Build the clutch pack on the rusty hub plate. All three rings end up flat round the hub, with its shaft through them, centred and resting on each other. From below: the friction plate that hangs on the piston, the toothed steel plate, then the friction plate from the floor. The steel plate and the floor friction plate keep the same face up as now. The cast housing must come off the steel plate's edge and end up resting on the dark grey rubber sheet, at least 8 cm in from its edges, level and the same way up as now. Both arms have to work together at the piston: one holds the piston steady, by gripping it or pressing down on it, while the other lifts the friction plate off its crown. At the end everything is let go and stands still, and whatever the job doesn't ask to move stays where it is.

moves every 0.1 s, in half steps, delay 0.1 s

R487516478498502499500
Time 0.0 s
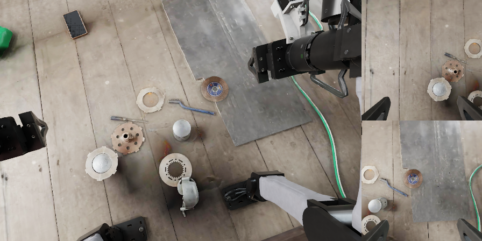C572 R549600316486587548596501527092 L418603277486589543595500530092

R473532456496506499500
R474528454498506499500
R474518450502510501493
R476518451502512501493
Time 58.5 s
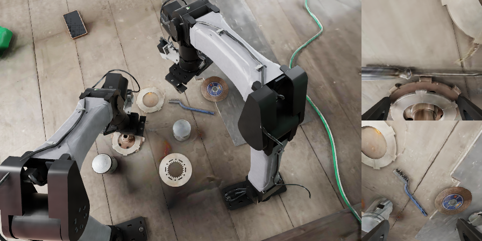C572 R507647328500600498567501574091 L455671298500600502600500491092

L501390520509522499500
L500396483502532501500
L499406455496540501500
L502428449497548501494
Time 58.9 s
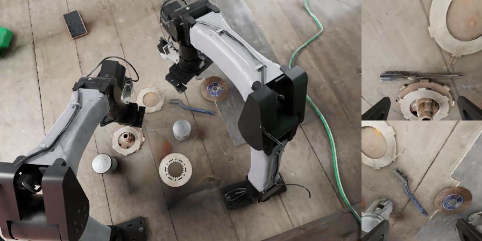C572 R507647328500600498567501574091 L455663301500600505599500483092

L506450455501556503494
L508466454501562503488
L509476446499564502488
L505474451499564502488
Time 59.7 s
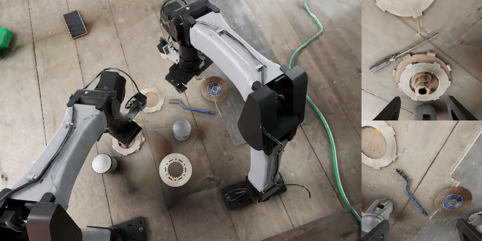C572 R507647328500600498567501574091 L457660289500600503577502437060

L504474459504564499488
L506474462506564500488
L506474466506566500488
L507486469506558500488
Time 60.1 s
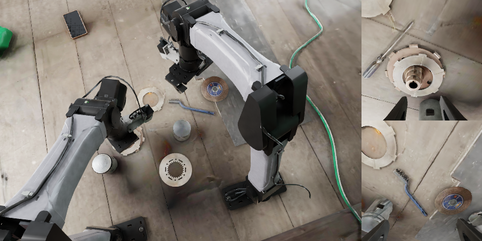C572 R507647328500600498567501574091 L457660284500600502557502418042

L506494472504546499489
L505498476504536499493
L505490487505526498500
L502484488505518498500
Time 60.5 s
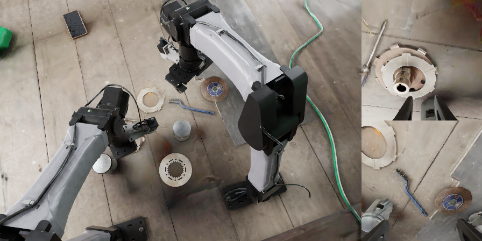C572 R507647328500600498567501574091 L457663280500600501543501410031

L500482487503512499500
L499484480498510499500
L500486477496508499500
L499490474494506498500
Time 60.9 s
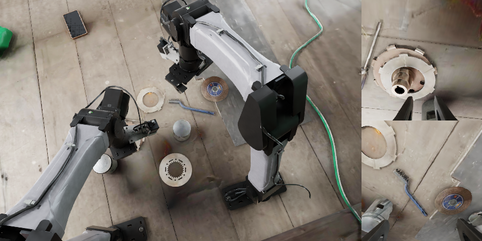C572 R507647328500600498567501574091 L457664280499600502542502409031

L499488474494506498500
L500486477494506498500
L501484479496506499500
L501484479496506499500
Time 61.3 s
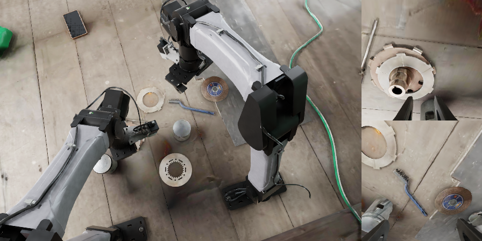C572 R507647328500600498567501574091 L457664280499600501541501409031

L501484481496506499500
L499484478496506499500
L499484478494506498500
L501484479495506496500
L501484479495506496500
L501484479497506497500
L501484479495506496500
L501484479494506498500
L501484479497506497500
L497492461491508497500
L493502442485510494500
L495516456487510495500
L499522478494510493500
L501512496498508493500
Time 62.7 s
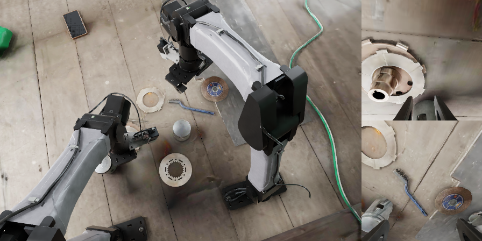C572 R507647328500600498567501574091 L456668275498600495539496408031

L503516499500506494500
L502520494498506495500
L502522490496506494500
L502522490496504494500
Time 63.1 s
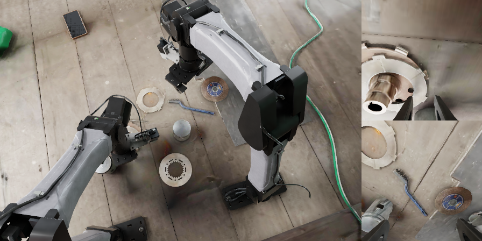C572 R507647328500600498567501574091 L456672276498600496539497408031

L502514490498504495500
L504500501501502496500
L506492513505502498500
L504492512505500498500
L504492512506500496500
L504492512506500496500
L504492512506500496500
L504492512506500496500
L504492512506500496500
L504492512506502496500
L505492510506502496500
L505492510505502498500
L502492511
L502492511
L502492511505502498500
L505492510506502496500
L505492517508502496500
L505492521510502495500
L506492525512502496500
L505492527512502496500
